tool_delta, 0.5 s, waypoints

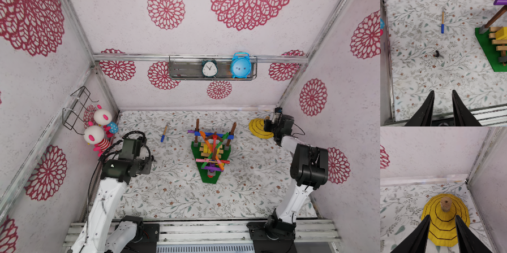R 498 789 663, 6 47 88, 100 1 -7, 45. L -194 702 336, 6 87 49, 99 1 -14, 33. Camera 909, 1 79 62, 100 -2 0

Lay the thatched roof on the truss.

R493502513496498502501 L500500500500500500501
